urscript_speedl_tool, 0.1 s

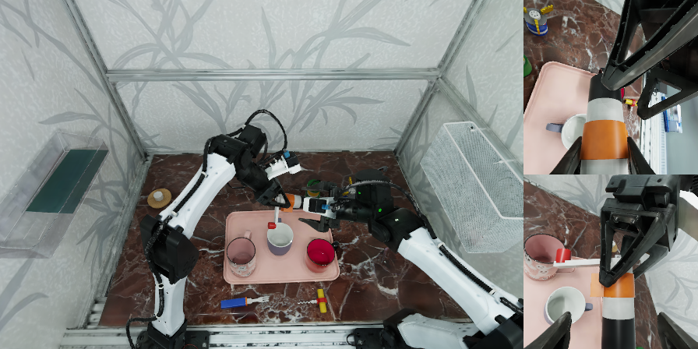R 117 612 405, -82 40 40, 12 -56 82, 75. L 61 621 424, 71 68 -17, 17 -40 -90, 39. Camera 889, 0 77 64, 100 0 0

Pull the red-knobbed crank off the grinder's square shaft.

speedl(in_tool([0.000, 0.000, 0.000, 0.00, 0.00, 0.00]), a=5) # right
rq_move(52) # right
speedl(in_tool([-0.001, 0.003, -0.005, 0.00, 0.00, 0.00]), a=5) # left
rq_move(255) # left
